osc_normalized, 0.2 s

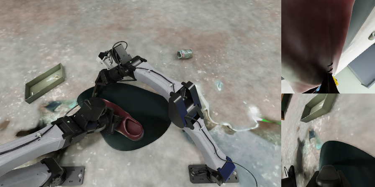R 400 180 106, -1 80 -60, 58 -48 -66, 32. L 221 71 86, 36 -63 -69, 80 -18 57, 0. Camera -4 1 724, 48 -3 -88, -1 -100 2

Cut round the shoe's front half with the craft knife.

[0.005, -0.038, -0.004, -0.022, 0.027, -0.123, 1.00, 0.004, 0.005, 0.000, 0.000, 0.000, 0.000, 1.00]
